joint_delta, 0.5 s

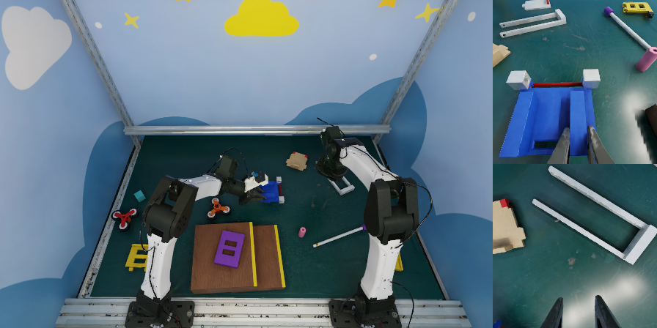R joints 9 117 97 -54 8 41, 455 -264 100, 29 -10 -95, -55 -83 -8, 33. L joints -25 124 78 -7 51 46, 390 -15 58, 2 -86 -51, -100 -3 1, 15. Camera -126 36 892, 63 1 -78, 0 -100 -1

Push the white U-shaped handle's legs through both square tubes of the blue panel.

R431545547427542667501 L500501500502500500485
